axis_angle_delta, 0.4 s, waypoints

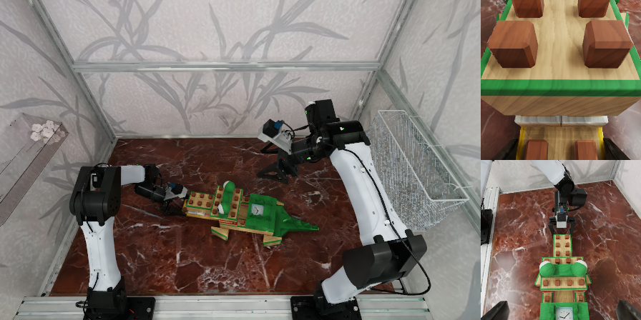R 295 -118 360, 15 83 -54, 98 -18 -1, 83. L 345 154 31, -14 -83 -54, -99 17 0, 63. Camera -130 -57 876, 64 0 -77, 0 -100 -1

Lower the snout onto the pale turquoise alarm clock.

right position: 0.0 0.0 0.0; rotation: 0.70 -0.25 0.67 0.1; gripper: 8.3
left position: 0.1 0.6 -0.5; rotation: 0.94 -0.25 -0.21 2.0; gripper: 5.7
